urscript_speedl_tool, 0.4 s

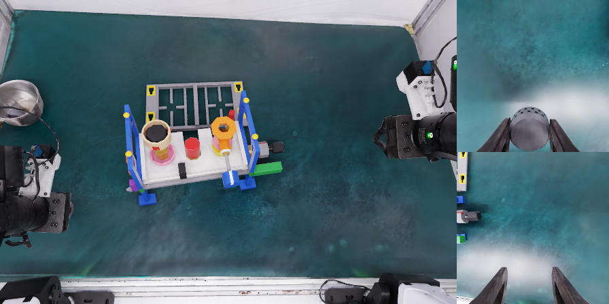R 315 513 290, -10 89 44, 99 7 10, 49. L -300 652 192, 1 94 35, 100 0 -3, 38. Camera 724, 4 90 44, 100 -5 0

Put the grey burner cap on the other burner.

speedl(in_tool([-0.001, -0.048, 0.018, 0.25, 0.19, -0.18]), a=5) # right
rq_move(117) # right
speedl(in_tool([0.056, 0.032, -0.092, -0.05, 0.02, 0.13]), a=5) # left
rq_move(255) # left
